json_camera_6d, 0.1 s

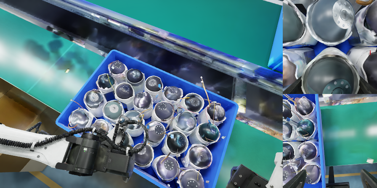R 287 227 407, 25 3 97, 84 49 -23, 91. L -85 177 580, 20 5 98, 87 44 -20, 82. Camera 735, 0 -43 -90
{"right": {"position": [0.287, 0.227, 0.407], "rotation": [0.482, -0.871, -0.098, 0.840, 0.491, -0.233], "gripper": 0.091}, "left": {"position": [-0.085, 0.177, 0.580], "rotation": [0.443, -0.895, -0.044, 0.873, 0.442, -0.204], "gripper": 0.082}}

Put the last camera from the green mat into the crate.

{"right": {"position": [0.287, 0.227, 0.407], "rotation": [0.482, -0.871, -0.097, 0.840, 0.491, -0.233], "gripper": 0.091}, "left": {"position": [-0.085, 0.182, 0.589], "rotation": [0.457, -0.889, -0.023, 0.869, 0.451, -0.205], "gripper": 0.066}}
